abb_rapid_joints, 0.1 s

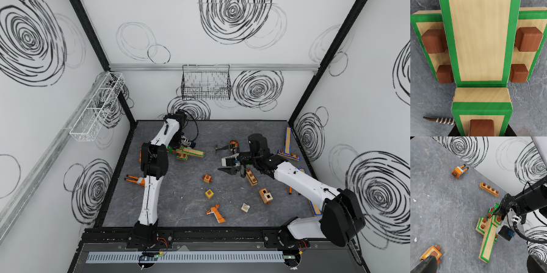R joints 29 80 56 -7 -45 -64, 277 -6 235, 17 92 -36, 79 10 61, 83. L joints -12 138 128 -78 -12 92, 471 237 68, 8 18 -98, -97 26 -3, 32. Camera -126 65 886, 64 -1 -77, 0 -100 1
T_ROB_R: MoveAbsJ [29.3,79.9,56.4,-6.9,-45.4,-63.6], vmax, fine, tool0;
T_ROB_R: g_MoveTo 83.2;
T_ROB_L: MoveAbsJ [-12.4,138.4,128.1,-77.7,-11.5,92.0], vmax, fine, tool0;
T_ROB_L: g_MoveTo 31.9;

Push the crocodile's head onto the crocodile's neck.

T_ROB_R: MoveAbsJ [29.4,80.7,56.6,-7.3,-45.2,-63.6], vmax, fine, tool0;
T_ROB_R: g_MoveTo 84.6;
T_ROB_L: MoveAbsJ [-11.4,138.5,126.9,-78.7,-14.8,91.4], vmax, fine, tool0;
T_ROB_L: g_MoveTo 18.1;
